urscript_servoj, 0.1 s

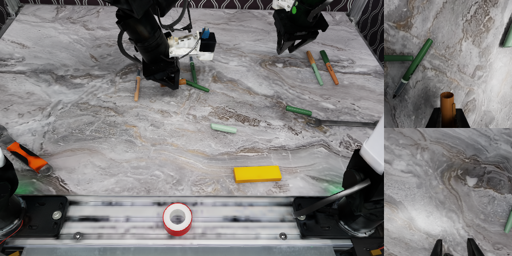R joints 9 103 81 -56 -1 -4, 376 -242 99, 21 5 -98, 22 -98 0, 25. L joints -40 102 72 -40 11 41, 281 22 73, 13 -34 -93, -99 -12 -9, 14. Camera -195 -3 489, 64 -3 -77, -1 -100 3
servoj([0.1533, 1.8050, 1.4199, -0.9754, -0.0110, -0.0691]) # right
rq_move(185) # right
servoj([-0.7025, 1.7877, 1.2519, -0.6923, 0.1930, 0.7181]) # left
rq_move(218) # left

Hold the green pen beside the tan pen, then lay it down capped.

servoj([0.3805, 1.7888, 1.3979, -0.9407, 0.0169, 0.0396]) # right
rq_move(182) # right
servoj([-0.4757, 1.6590, 1.0352, -0.3047, 0.3528, 1.1687]) # left
rq_move(255) # left
